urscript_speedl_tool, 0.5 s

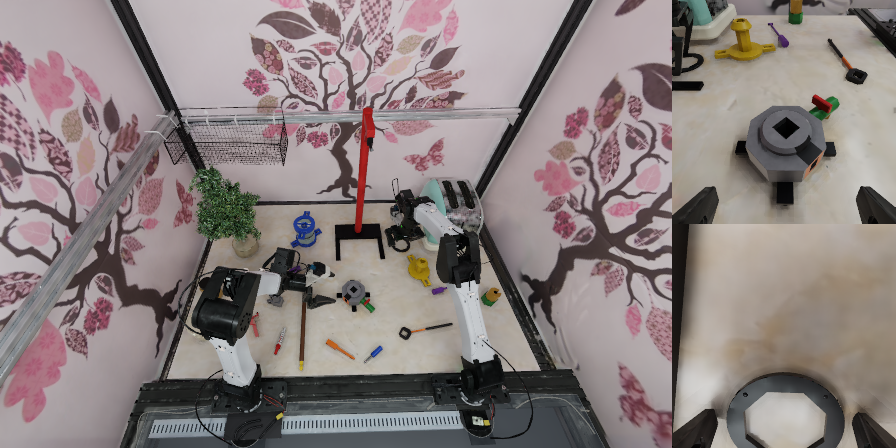R 250 878 648, -4 99 13, 96 1 28, 87. L -25 819 417, 93 37 3, 3 1 -100, 87. Camera 894, -1 76 65, 100 1 0

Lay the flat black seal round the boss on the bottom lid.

speedl(in_tool([0.000, 0.001, 0.001, -0.01, -0.01, 0.00]), a=5) # right
rq_move(57) # right
speedl(in_tool([0.000, 0.000, 0.000, 0.00, 0.00, 0.00]), a=5) # left
rq_move(0) # left
